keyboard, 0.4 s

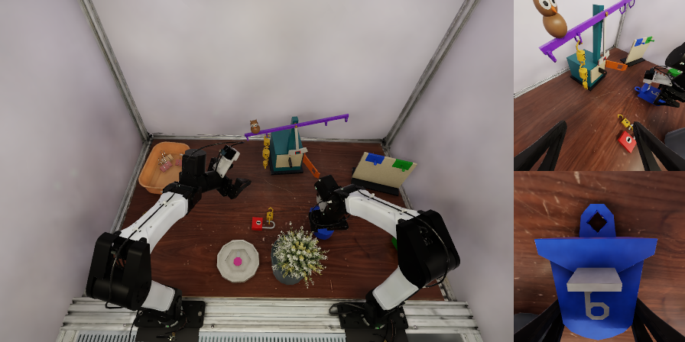R 257 858 421, 1 99 10, 100 -2 9, 70. L -48 686 526, 70 43 57, 65 -6 -76, 90. Camera 894, 2 79 62, 100 -2 0

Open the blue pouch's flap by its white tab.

R> r1 w1 x10
